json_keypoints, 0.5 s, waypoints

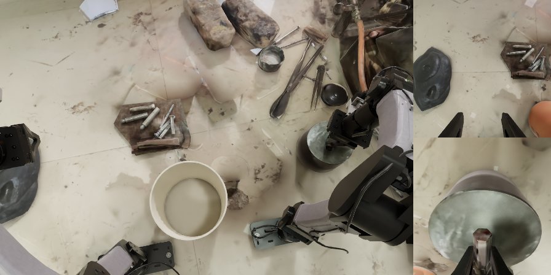R 202 -377 102, -2 9 -100, -62 -78 -6, 20. L 265 324 315, 48 0 -88, -1 -100 0, 45. Camera 41 11 787, 33 -7 -94, -20 -98 0
{"right": {"points": [203.9, -387.6, 221.7, 214.4, -362.0, 103.3, 189.6, -392.9, 101.1]}, "left": {"points": [206.9, 324.2, 420.0, 264.5, 291.3, 314.9, 265.4, 356.5, 315.1]}}

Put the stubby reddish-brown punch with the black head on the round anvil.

{"right": {"points": [198.6, -385.2, 224.6, 208.5, -369.5, 105.6, 196.3, -385.3, 104.2]}, "left": {"points": [206.9, 324.3, 420.0, 264.4, 291.1, 314.7, 265.3, 357.3, 315.1]}}
